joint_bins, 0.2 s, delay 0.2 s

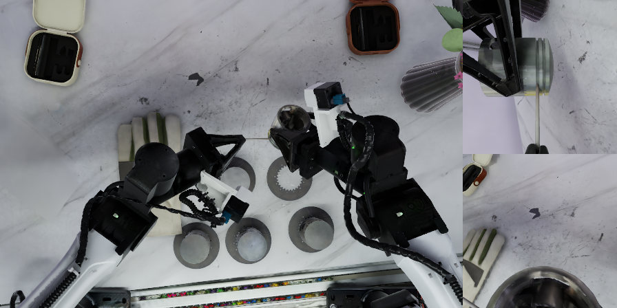R joints 20 81 55 -14 -23 11, 355 -104 171, 52 60 -61, 46 -80 -40, 59. L joints -35 89 51 12 23 84, 328 -12 175, 44 -80 -41, -46 19 -87, 2. Camera 274 12 865, 5 -2 -100, -1 -100 2

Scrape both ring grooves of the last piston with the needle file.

136 128 131 122 146 138 49 121 124 129 122 111 125 0
